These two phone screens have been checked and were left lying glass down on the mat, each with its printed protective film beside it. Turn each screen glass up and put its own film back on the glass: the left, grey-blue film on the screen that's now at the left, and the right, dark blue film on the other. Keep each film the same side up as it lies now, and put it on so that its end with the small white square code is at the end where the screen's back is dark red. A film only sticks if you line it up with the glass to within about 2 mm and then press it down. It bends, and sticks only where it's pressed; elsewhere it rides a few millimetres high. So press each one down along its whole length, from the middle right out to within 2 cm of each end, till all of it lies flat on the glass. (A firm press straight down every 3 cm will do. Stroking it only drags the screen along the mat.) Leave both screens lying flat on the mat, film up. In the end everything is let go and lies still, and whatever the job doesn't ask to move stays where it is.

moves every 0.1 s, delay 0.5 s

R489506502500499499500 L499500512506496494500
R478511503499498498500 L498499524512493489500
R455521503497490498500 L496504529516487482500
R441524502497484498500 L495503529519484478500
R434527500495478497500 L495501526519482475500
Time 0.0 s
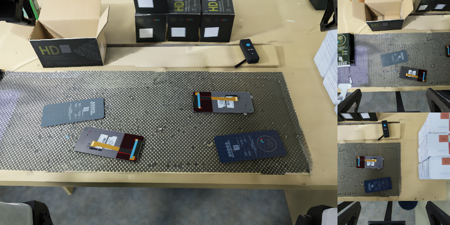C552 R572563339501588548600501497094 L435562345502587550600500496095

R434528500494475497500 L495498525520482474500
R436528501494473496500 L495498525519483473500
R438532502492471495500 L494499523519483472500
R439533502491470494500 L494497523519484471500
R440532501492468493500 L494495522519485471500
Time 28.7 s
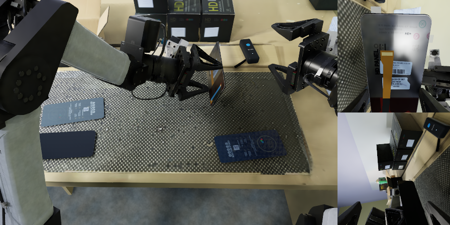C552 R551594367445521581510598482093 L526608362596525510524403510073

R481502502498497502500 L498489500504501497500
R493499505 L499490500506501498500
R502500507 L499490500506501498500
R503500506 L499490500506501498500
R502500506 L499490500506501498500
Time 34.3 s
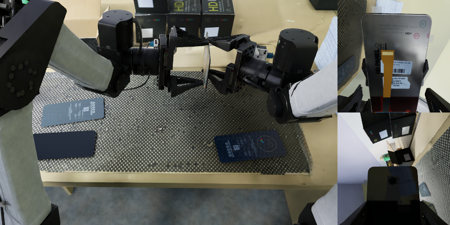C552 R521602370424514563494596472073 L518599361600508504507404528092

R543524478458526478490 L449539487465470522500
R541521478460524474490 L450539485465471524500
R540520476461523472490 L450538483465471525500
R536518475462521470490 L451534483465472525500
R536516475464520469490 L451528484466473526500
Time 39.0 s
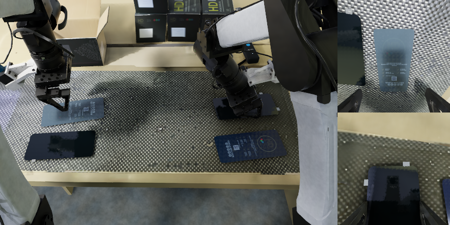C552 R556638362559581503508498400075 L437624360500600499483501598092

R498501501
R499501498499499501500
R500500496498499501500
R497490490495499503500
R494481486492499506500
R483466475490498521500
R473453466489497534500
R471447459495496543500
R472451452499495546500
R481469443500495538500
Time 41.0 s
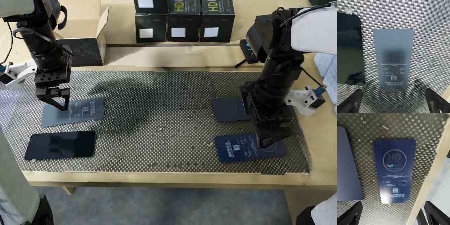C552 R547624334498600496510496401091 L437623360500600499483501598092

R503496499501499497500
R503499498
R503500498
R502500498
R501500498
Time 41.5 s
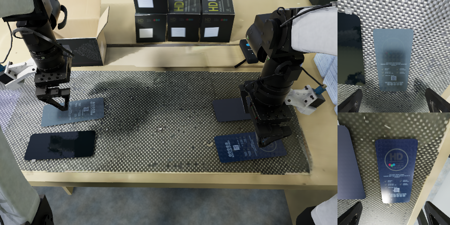C552 R547623335498600499511499401091 L437623360500600499483501599092

hold
hold
hold
hold
R499515506503500501500 L498513505502500500500
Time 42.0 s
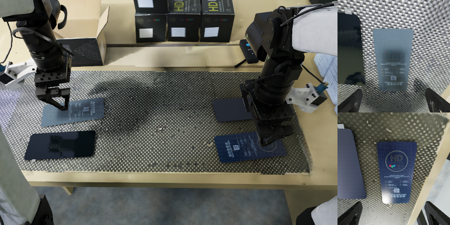C552 R548623334500600499512499401091 L437623360500600499483501599092

R499529511505499502500 L497527511504500500500
R500536509504499501500 L497535506502500500500
R500535507502500501500 L498540498498500499500
R500528507 L498538494495500499500
R500523506501500501500 L498536492494500499500
R500519506 L499533492494500499500
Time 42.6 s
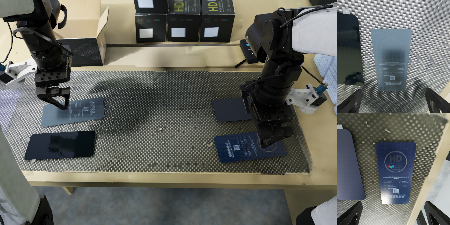C552 R548626334500600499512499401091 L437624363500600503483497598092

R500518505 L499530491495500499500
R501517501500500501500 L499529489494500499500
R502516498498500500500 L499529486493500499500
R501512499 L499525487492500499500
R501509501 L499522488493500499500
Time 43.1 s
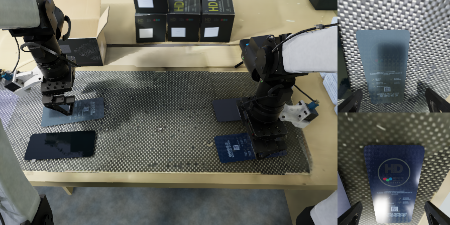C552 R548636333500600499512499401091 L436632363500600504483496598092

R501508501 L499519489494500499500
R501508501 L499517489494500499500
R501508501 L499517489494500499500
R501508501 L499517488494500499500
R501508501 L500515489494500499500
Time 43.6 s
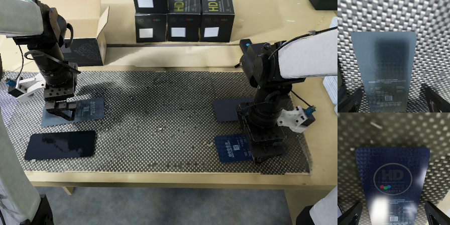C552 R548639333500600498512498401091 L436636363500600503483497599092

R501508501 L500509493496500499500
R501508500 L500505496
R501508500 L501505496
R501507499 L501505497
R500507499 L500505497
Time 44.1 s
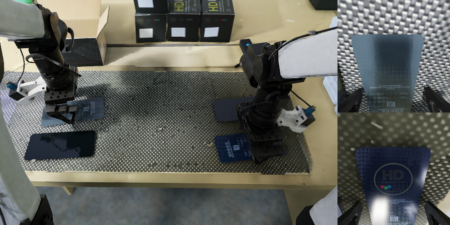C552 R548639333500600498512498401091 L436639361500600500483500599092

R500507499 L501505497
R500508499 L501505496
R501507499 L501505497
R501507499 L501505497
R501507499 L501505497
R500507498 L500505497
R500507499498500500476 L500505497498499500476
R500507499498500500476 L501505497498499500476
R501507496497500500488 L501505496498500500487
R501506493497500500500 L501503496
R501506493497500500500 L501503496
R501506493497500500500 L501503496
R501506489495500500500 L501503493496499500500
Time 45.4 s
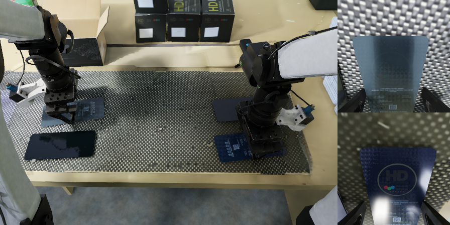C552 R548639335500600501512501401070 L436639361500600500483500599071

R502506484493500500500 L501503490495499500500
R502494485491500499500 L502492486495500500500
R502483484490500499500 L503481482494500500500
R497474505492501499500 L508472470497504500500
R492467530497501500500 L512464460500507500500
R488472558503502501500 L513467453504510501500
R488482567505502502500 L514474454508512501500
R492494555504502501500 L507488460507510501500
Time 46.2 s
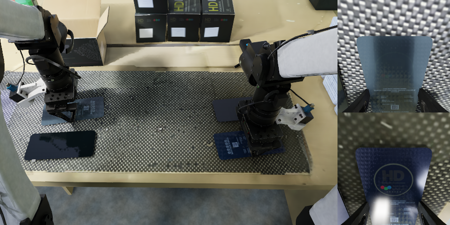C552 R548639334501600497512497401070 L436639360501600499483501599071

R495499545503502501500 L501498469506507501500
R499499527 L496498486505503501500
R502496517 L494497496505501501500
R503493509502502501500 L494492505506500501500
R502491508503502501500 L496491507506500501500
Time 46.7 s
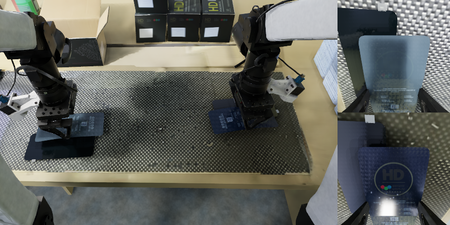C552 R545633354501600497512497401070 L440633339501600495492505600071

R500490508503501501500 L498490508506501501500
R499490507503501501500 L498490507506501501500
R499490507503501501500 L498490507506500501500
R500490507503501501500 L498490507506500501500
R500491506 L498491506505500501500
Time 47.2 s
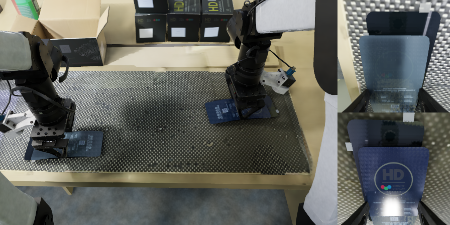C552 R545636359501600496511496401070 L439636333501600493494507600071

R500493504 L498494504503500501500
R500494501 L499497502
R499495500 L499499502
R499496500 L499499502
R499496501 L499499502
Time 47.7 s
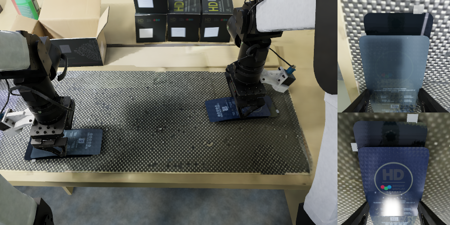C552 R545635360501600498511498401070 L439634334501600497495503600071

R499496501 L499499502
R499496501 L499499502
R499497501 L499499502
R499498501 L500499502
hold
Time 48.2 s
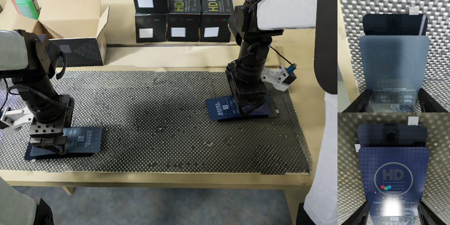C552 R545635360501600498511498401070 L439633334501600498495502600071

hold
hold
hold
hold
R504500501 L497500499
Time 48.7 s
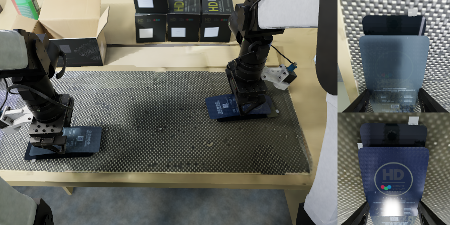C552 R545634360500600499511499401070 L439633335500600498495502600071

R507500501 L494501499
R510500502 L491501498
R512500502 L490501498
R511500502 L490502498
R511500502 L490502498
R507503501 L493505498
R504506501 L497508499
R501509500 L499510498
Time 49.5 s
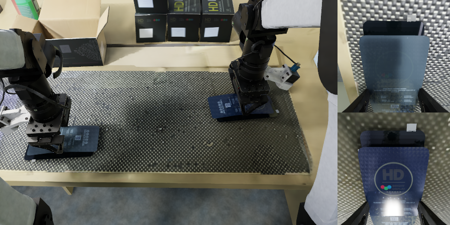C552 R547634361500600499508499400070 L437633335500600499494501600071

R500512500 L500513497
R500512499 L501513494
R500511498 L501512493
R500510497 L501510492
R500510496 L501509492
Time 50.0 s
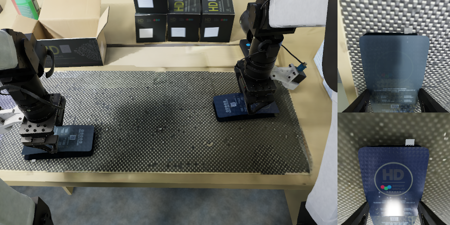C552 R550634361500600499508499400070 L434633336500600501494499600071

R501510496 L501509492497500499500
R501510496 L501509492497500499500
R500509496 L501508493
R500507498 L500505496
R500506498 L500502499
